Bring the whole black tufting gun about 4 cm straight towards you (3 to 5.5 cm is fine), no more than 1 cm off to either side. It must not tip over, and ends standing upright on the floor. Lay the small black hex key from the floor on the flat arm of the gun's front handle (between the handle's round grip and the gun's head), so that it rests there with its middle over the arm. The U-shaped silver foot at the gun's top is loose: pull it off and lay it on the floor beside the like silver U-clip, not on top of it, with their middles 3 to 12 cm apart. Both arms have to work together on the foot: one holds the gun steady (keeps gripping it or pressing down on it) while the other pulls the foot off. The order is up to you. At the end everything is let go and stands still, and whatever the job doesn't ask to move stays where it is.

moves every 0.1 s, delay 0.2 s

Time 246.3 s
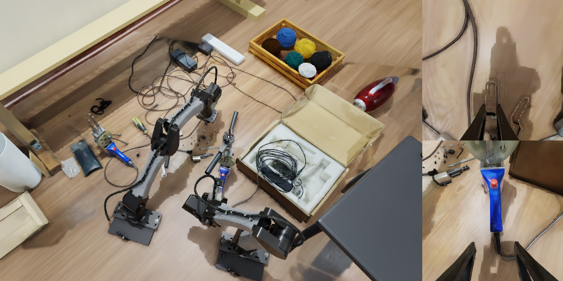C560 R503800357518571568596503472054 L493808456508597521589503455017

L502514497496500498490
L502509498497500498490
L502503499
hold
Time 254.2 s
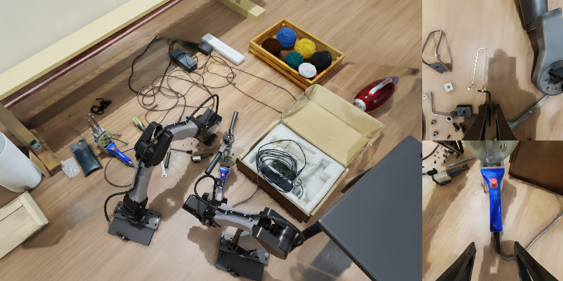C560 R503800357518571568596503472054 L495814432523593528579499438014

L499503499500500501486
L499503499500500501486
L499503498
L499503497
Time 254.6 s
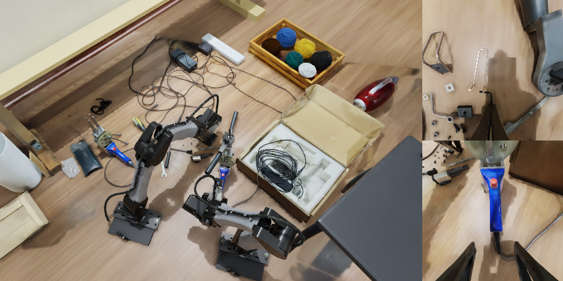C560 R503800357518571568596503472054 L495814432523593529579499438002

L499503498
L499503498
L499503498
L499503498
L498494496
L496485495
L495469491500499500499
L493454488
L491435482501497499499
L493419480504496497499
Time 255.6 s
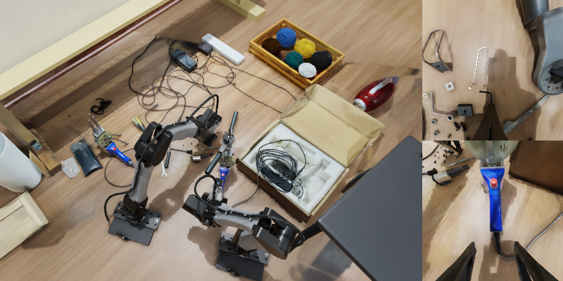C560 R503800357518571568596503472054 L494813431522593528579499438001

L494412476505496497499
L496432482504496497499
L494435481504496498499
L490435477503495499499
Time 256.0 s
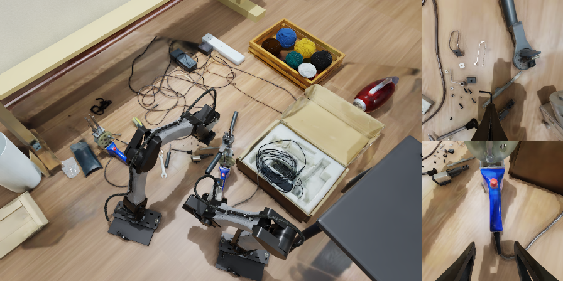C560 R503800357518571568596503472054 L493796424524593528579498439001

L489425471504494499499
L492433479505495498499
L490430478506495498499
L487433475505494499499
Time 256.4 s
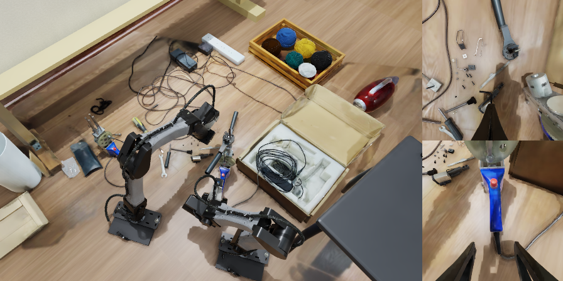C560 R503800357518571568596503472054 L492782417524593528580498440001

L486427468504494500499
L486419464505494498499
L485436474505494498499
L486443469504493499499
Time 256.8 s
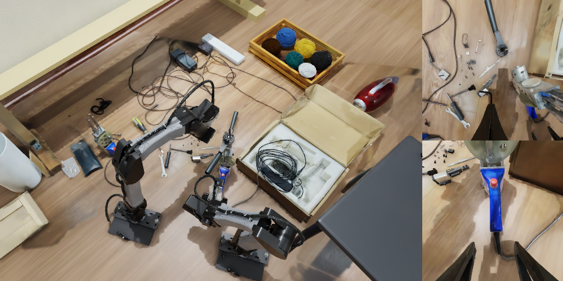C560 R503800357518571568596503472054 L493766409524592531581498442001

L491447463503493501499
L503451459504494500499
L510461461504494500499
L508479469502492502499
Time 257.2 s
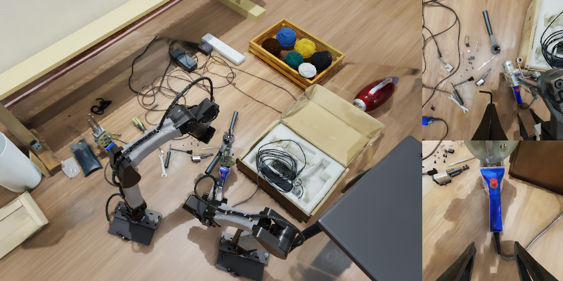C560 R503800357518571568596503472054 L494750399526590534582497443001

L501489484502491503499
L500490489503491502499
L500487491504492500499
L504485491505494498499
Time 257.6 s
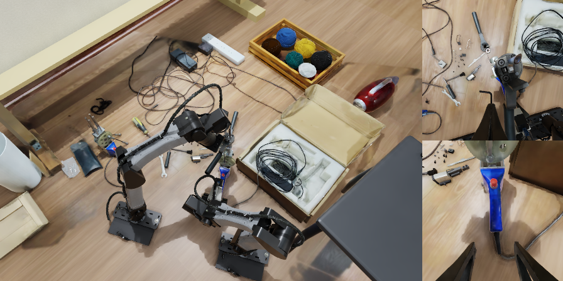C560 R503800357518571568596503472054 L501746388525591534583498444001

L504486490504495498499
L501487494504495498499
L499486497504495498499
L498486498505495499499
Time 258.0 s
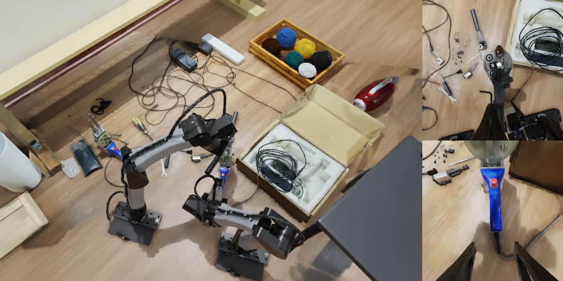C560 R503800357518571568596503472054 L505746384524591535584499446001

L499485498505496498499
L500485498505497498499
L499486498504497499499
L498485499504496498499
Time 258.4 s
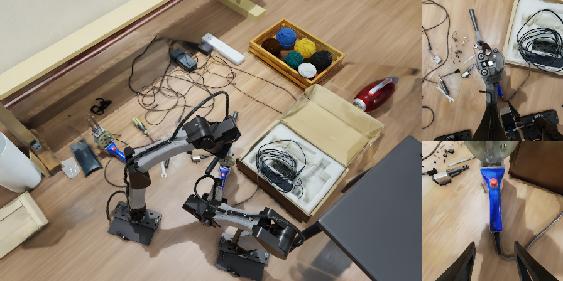C560 R503800357518571568596503472054 L507746382523590536585499447001

L495486501504497499499
L492486502504497499499
L492486503504497499499
L492485503504497498499
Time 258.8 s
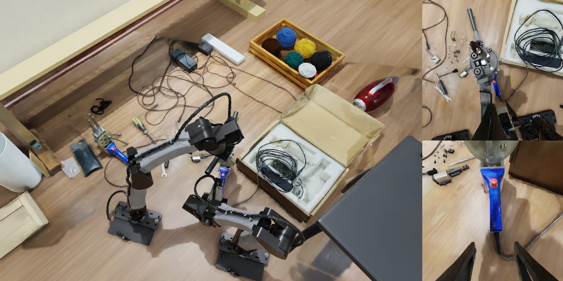C560 R503800357518571568596503472054 L509746381523590536585499448001

L493486503504497498499
L493488502504498499499
L494490501503499499499
L496492500
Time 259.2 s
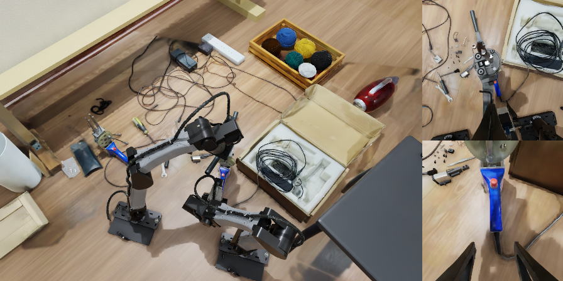C560 R503800357518571568596503472054 L508745381522590538586500449001

L497493500
L498494500
L498495499
L499496499
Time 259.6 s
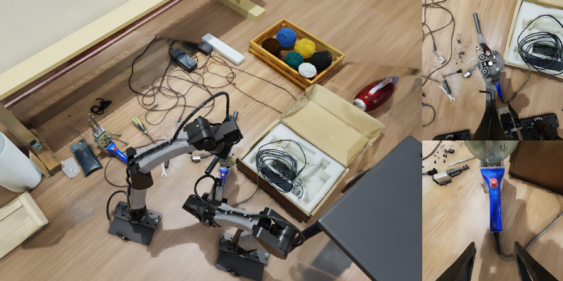C560 R503800357518571568596503472054 L507744382522589540587501450001

hold
hold
L501502500
L501502500
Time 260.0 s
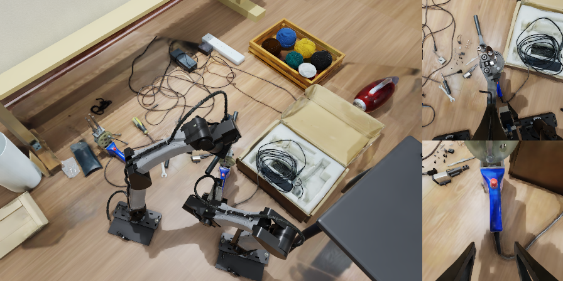C560 R503800357518571568596503472054 L506742382523589540587500450001

L501502500
L501502500
hold
L501502500
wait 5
L502505503498500501499
L504508505497500502499
L504509504497500501499
L505511505496500502499
L505512505496500502499
L506513505496500502499
L506513504496500502499
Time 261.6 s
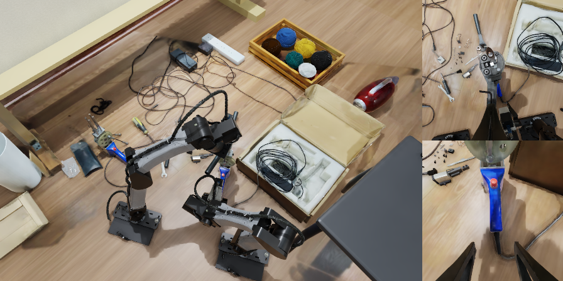C560 R503800357518571568596503472054 L507743382523589539587500451001

L506513502496501502499
L505512502496501502499
L505512502497500502499
L504511502497500501499
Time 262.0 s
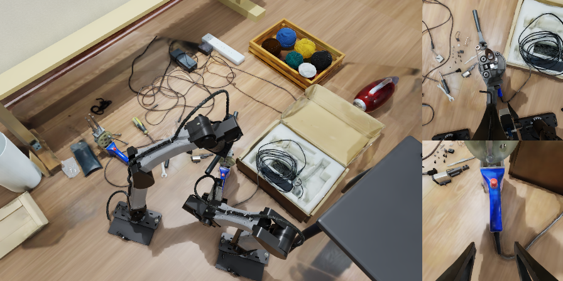C560 R503800357518571568596503472054 L507745383521590537587500451001

L504510502
L503509502
L503506501
L503506501
